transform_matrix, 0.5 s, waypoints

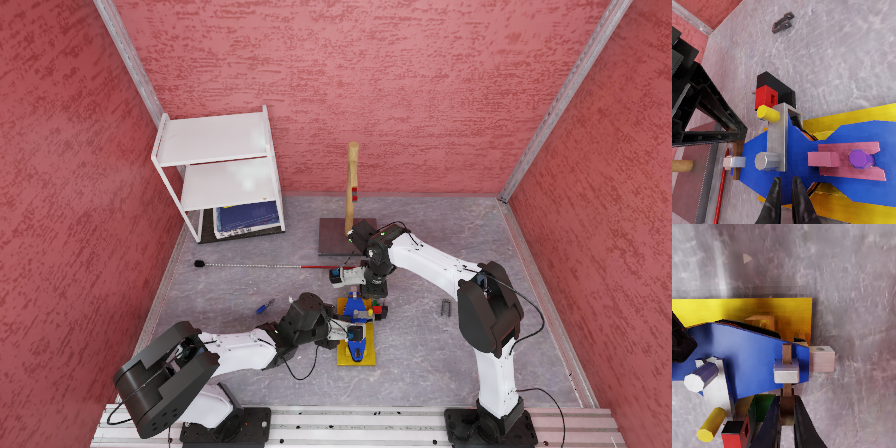R 303 -28 82, -5 16 -99, 100 0 -5, 9. L 231 23 81, 43 -72 -54, -80 -3 -60, 8. Camera -116 57 901, 63 0 -77, 1 -100 1
right matrix: 0.003 0.999 -0.046 0.303 0.987 0.005 0.163 -0.028 0.163 -0.046 -0.985 0.082; gripper: 0.009
left matrix: -0.420 -0.799 0.430 0.231 -0.690 -0.027 -0.724 0.023 0.590 -0.600 -0.540 0.081; gripper: 0.008

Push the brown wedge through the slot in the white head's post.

right matrix: 0.000 0.999 -0.052 0.303 0.983 0.010 0.184 -0.026 0.184 -0.051 -0.982 0.081; gripper: 0.024
left matrix: -0.404 -0.811 0.423 0.228 -0.709 -0.015 -0.705 0.026 0.578 -0.585 -0.569 0.075
